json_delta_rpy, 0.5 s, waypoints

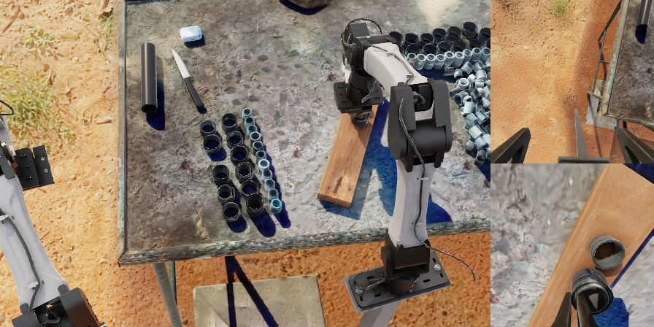R 391 -356 63, 8 -5 -100, -17 -99 3, 7. L 281 362 295, 46 1 -89, 3 -100 0, 92. Camera -361 130 1255, 50 -15 -86, -28 -96 0

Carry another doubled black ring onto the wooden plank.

{"right": {"position": {"x": -0.3, "y": 6.0, "z": -2.1}, "rotation": {"roll": 1.8, "pitch": -0.5, "yaw": 0.6}, "grip": 0.01}, "left": {"position": {"x": -0.1, "y": -0.1, "z": 0.1}}}
